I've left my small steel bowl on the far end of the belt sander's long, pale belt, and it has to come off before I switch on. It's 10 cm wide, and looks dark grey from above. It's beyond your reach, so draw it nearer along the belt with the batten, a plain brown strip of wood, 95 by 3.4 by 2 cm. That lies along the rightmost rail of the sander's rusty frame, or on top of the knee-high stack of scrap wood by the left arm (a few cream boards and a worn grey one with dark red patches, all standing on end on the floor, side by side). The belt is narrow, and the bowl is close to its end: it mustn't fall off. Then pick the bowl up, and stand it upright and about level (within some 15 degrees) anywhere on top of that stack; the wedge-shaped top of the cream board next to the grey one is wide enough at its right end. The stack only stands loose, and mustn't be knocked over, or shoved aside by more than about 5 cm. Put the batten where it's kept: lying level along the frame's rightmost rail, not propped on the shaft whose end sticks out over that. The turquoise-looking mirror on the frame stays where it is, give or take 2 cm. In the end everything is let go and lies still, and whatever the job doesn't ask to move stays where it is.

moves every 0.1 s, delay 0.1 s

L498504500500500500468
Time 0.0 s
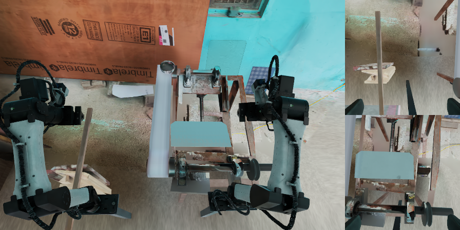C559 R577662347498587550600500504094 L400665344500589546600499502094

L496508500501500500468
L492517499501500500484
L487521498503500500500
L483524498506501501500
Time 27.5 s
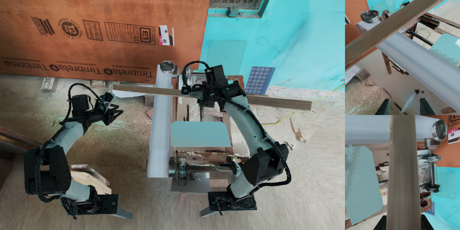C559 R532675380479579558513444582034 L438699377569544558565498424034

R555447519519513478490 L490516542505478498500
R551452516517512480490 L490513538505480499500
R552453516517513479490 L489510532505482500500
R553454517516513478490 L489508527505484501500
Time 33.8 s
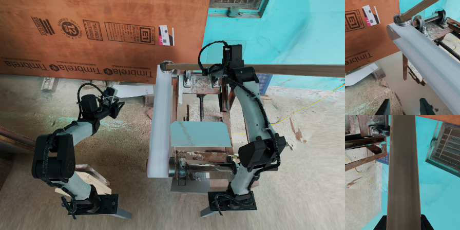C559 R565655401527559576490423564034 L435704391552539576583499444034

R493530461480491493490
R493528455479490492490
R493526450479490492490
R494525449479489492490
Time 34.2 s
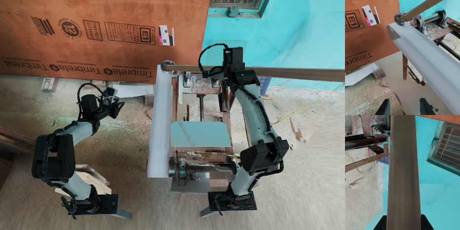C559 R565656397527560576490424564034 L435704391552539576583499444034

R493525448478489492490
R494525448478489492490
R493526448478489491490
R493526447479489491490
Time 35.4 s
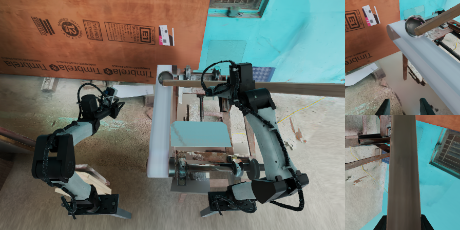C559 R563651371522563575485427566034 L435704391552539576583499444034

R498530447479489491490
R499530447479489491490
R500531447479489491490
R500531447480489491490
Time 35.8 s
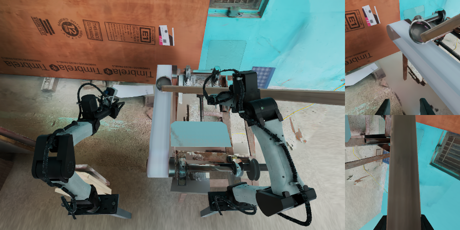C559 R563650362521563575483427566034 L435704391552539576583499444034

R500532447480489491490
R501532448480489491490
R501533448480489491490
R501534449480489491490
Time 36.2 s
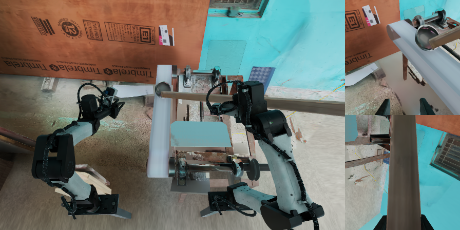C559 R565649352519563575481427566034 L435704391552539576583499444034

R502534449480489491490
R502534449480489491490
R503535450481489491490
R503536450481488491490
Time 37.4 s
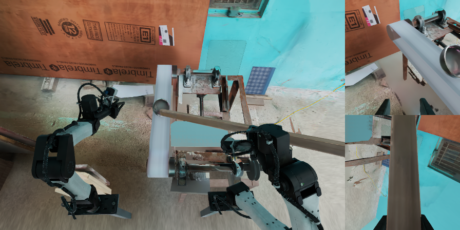C559 R570653321512559580477423560034 L435704391552539576583499444034

R501536469483489492490
R498532477483490492490
R494525492483491492490
R493517503484493492490
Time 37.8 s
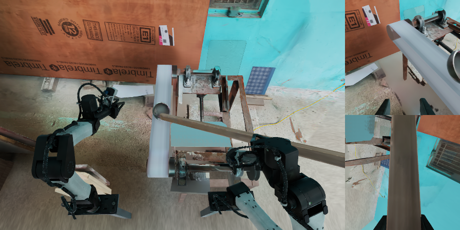C559 R572654315510557582476422558034 L435704391552539576583499444034

R491509515484496493490
R488501525485497493490
R488495529487498494490
R491492528491500495490
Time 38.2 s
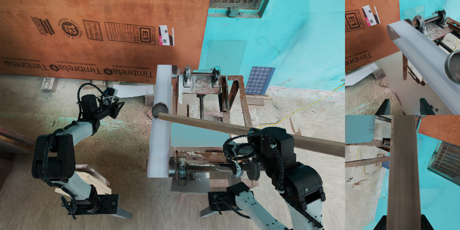C559 R569651321510561579476425561034 L435704391552539576583499444034

R496486516496501497490
R501480505502502499490
R507479492505502500490
R511477482508502501490
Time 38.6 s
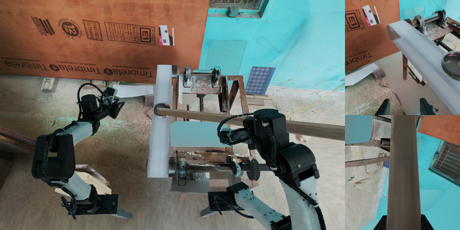C559 R567647328511562578476426563034 L435704391552539576583499444034

R512481480508502501490
R511485481506502500490
R508492489
R504498496
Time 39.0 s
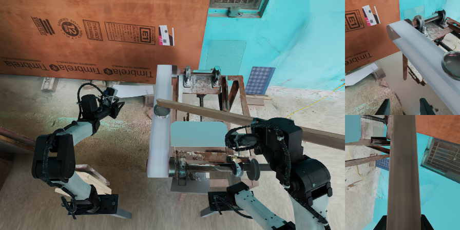C559 R569640323509554584480418554034 L435704391552539576583499444034

R503501498497501497490
R503503499496501497490
R503503500497501497490
R502503500497500497490
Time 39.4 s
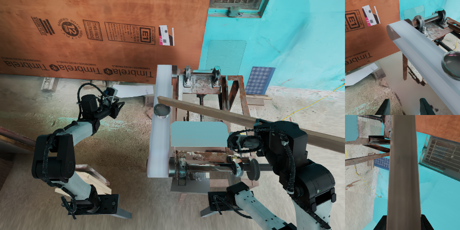C559 R570639322510552585481418553034 L435704391552539576583499444034

R501502501497500498490
R501502501498500498490
hold
hold
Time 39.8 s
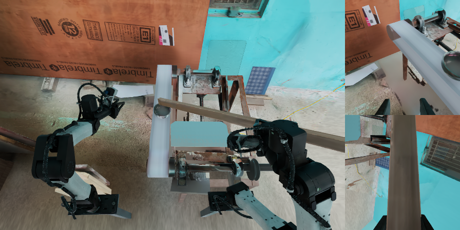C559 R570640322510554584480419555034 L435704391552539576583499444034

hold
hold
hold
hold
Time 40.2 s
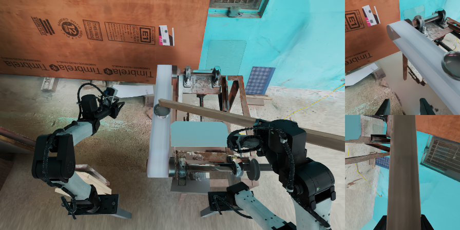C559 R570640322511554584479419555034 L435704391552539576583499444034

hold
R499503503500498502490
R498505506500496504490
R498509513502494510490
R492512522505488515490
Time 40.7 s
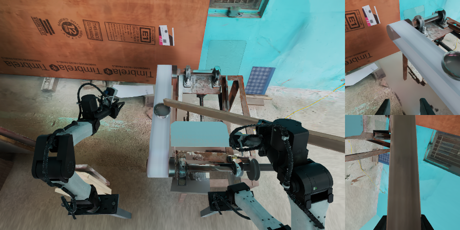C559 R574641322516556581483421558034 L435704391552539576583499444034

R492513525507488517490
R490508525509487516490
R491505524510488514490
R495505522509491514490
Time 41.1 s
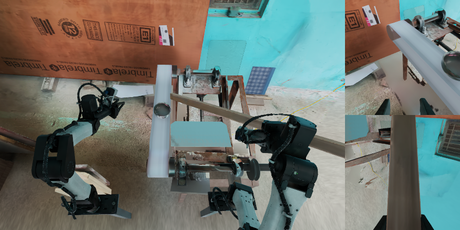C559 R581650326516560579498421561034 L435704391552539576583499444034

R501509521507495514490
R504512521506497514490
R506514522505498515490
R507516522505498516490
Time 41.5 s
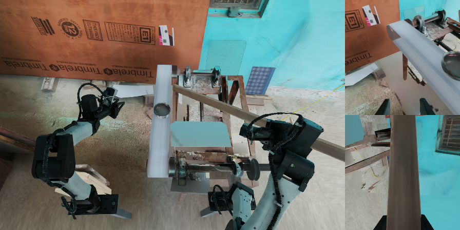C559 R586653329516558580509419558034 L435704391552539576583499444034

R511520524504500518490 L501501500
R513522525505502520490
R513522525505502521490 L502501500
R513523526506502522490 L506503501497499501500
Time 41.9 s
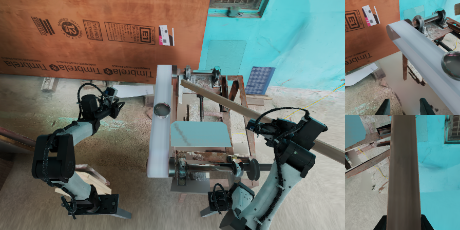C559 R596662334516563576524423559034 L436704391552539576583499444034

R513521526507502522490 L509504501496499502500
R510520526507502521490 L510505502495498503500
R510522526507502522490 L511510501491497505500
R511523525507503523490 L512514501488495506500
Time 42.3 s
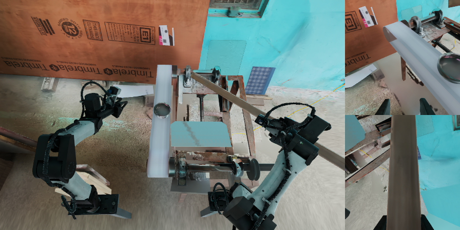C559 R606671339516566574541428556034 L440703391553540575582500442034

R510522524507502523490 L513516501487495507500
R511523524506503523490 L514520500486494507500
R510524525506503524490 L514525500484493508500
R507523524507502523490 L512528499483493508500
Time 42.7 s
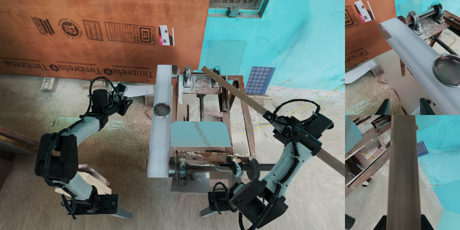C559 R615680344515569571557435551034 L447702392551547572582501442034

R507524524507503524490 L513528499482493508500
R508524524507503525490 L512527499482492509500
R506523524507503524490 L511526498483492508500
R507522524507503525490 L512527497482492509500
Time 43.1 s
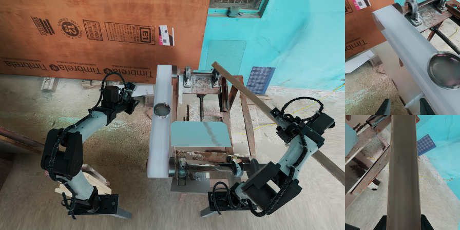C559 R624690349512572569571445544034 L455705394546558568582501443034

R508518525508504524490 L511528496482492509500
R508512526509503523490 L510527497482492509500
R511509528509504522490 L511528495482492510500
R512508529510504523490 L511528494482492510500
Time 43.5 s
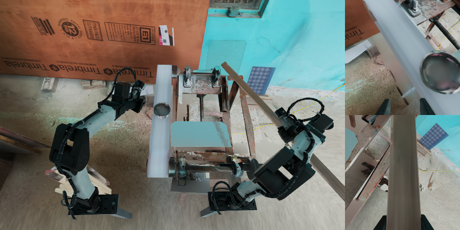C559 R632702353508576565584459537034 L463708395540567562584500445034

R509506528510504522490 L510528494483492510500
R509509527510504523490 L509528493482492510500
R509511527509504524490 L508528493482492511500
R508510527509503524490 L507527493483493511500
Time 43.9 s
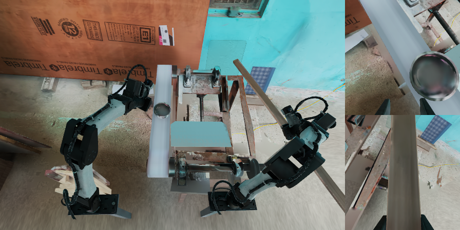C559 R641709358506576564592471527034 L471710396535576555585499447034

R508513526509503523490 L505527491484493511500
R506515525510503522490 L503527490484493510500
R503513523510502520490 L499525490485493510500
R499518521510501519490 L496523490487494509500
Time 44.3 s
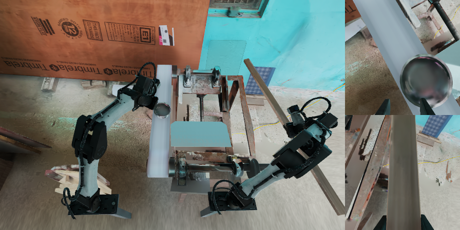C559 R650718363503577564597482517034 L477712396530583548586499449034

R497522519511500517490 L494522490489494508500
R495520518511499515490 L492521491490495507500
R491524514511498514490 L492520492491495507500
R488527512511497513490 L491519493493496506500
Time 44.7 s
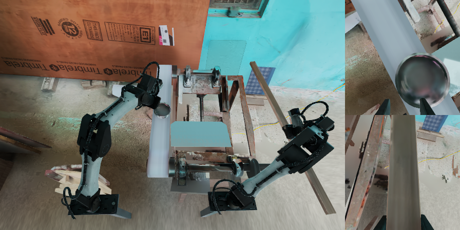C559 R655729365502577564599489510034 L478714396526586544587498450034

R485531509511497513490 L491518493494496506500
R480538506510497514490 L491517493494496505500
R474544503508496516490 L491517493494496505500
R472543502508496516490 L492515494495497504500
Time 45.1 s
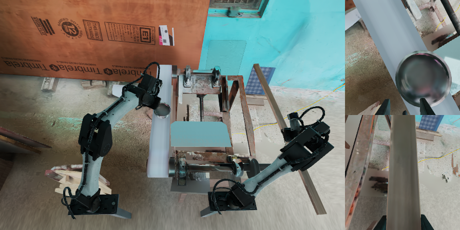C559 R658740366504576565599490506034 L478715395524587542588499452034

R472542503508496515490 L494510496497498503500
R473540504509496514490 L497504498
R474529506509495513490 L499502499
R469524508509496512490
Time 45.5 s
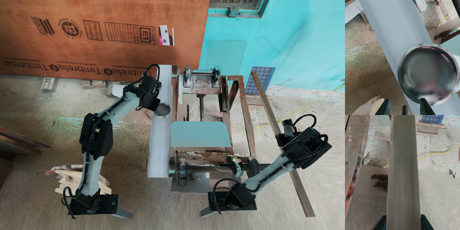C559 R657755364503577564600494503034 L476718394521589540589500454034

R464521510509497512490
R455518513509499511490
R447517515508500511490
R437512518506500511490
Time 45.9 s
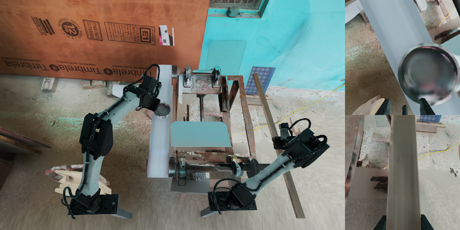C559 R654762363505575566600495498034 L476718394520589540589500454034

R434506520505501509490
R450497518506500507490
R459490516507500505490
R468484517508500503490
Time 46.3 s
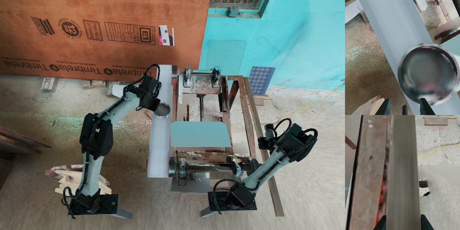C559 R637769366503577564600500494034 L476718394520589540589500454034

R467483515507499503490
R467487514506498503490
R469489514505496503490
R469492512505494503490
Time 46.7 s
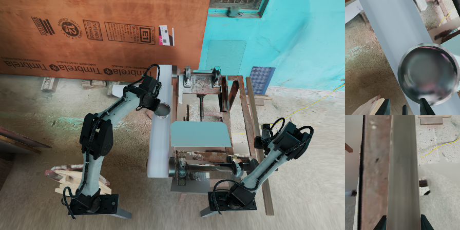C559 R633770367509577564599499488034 L476718394520589540589500454034

R469494510504493504490
R471497507503493505490
R473501505503493505490
R474504504502494505490
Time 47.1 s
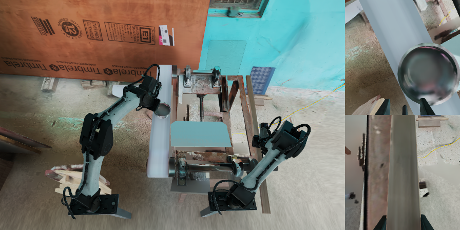C559 R632770369511576565599496487034 L476718394520589540589500454034

R475505503502494506490
R477507501502494506490
R478509500501494506490
R478509500501495506490
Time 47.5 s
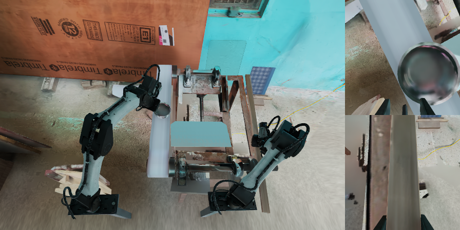C559 R631770369511575565599495488034 L476718394520590539589500454034

R478508500501495506490
R478508499501494506490
R477508499501494507490
R477507500501494507490
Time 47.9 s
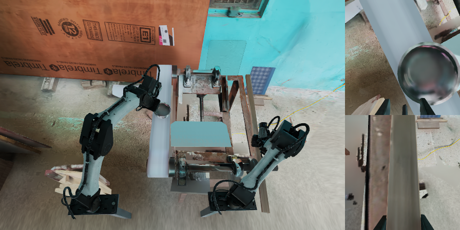C559 R631770370512575565599495487034 L476718394520590539589500454034

R477507500501494507490
R477507499501494507490
R478506499501494507490
R480506499500494506490
